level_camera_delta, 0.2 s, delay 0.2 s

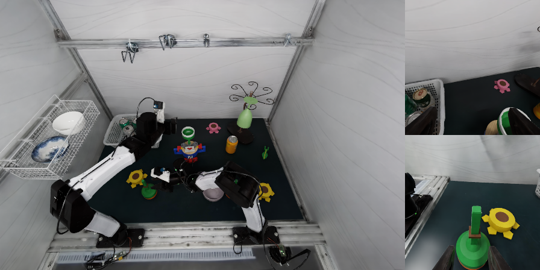R -235 761 341, -96 28 -7, -7 1 100, 38. L -170 545 574, 22 26 94, 97 1 -23, 83. Camera 882, 0 76 65, 100 0 0

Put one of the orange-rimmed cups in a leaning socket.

R466501502500500500501 L500500500500500500501
